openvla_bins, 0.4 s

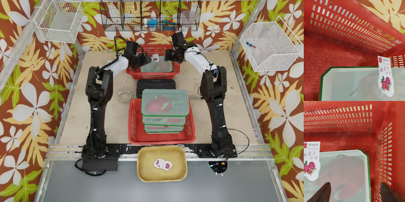R 119 -273 1032, -23 -5 97, 97 9 24, 67. L -49 -252 1047, 44 -14 89, 83 -31 -46, 92. Camera 887, -1 -49 -87

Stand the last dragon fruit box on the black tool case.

129 127 128 128 128 128 183 128 127 127 128 128 129 251
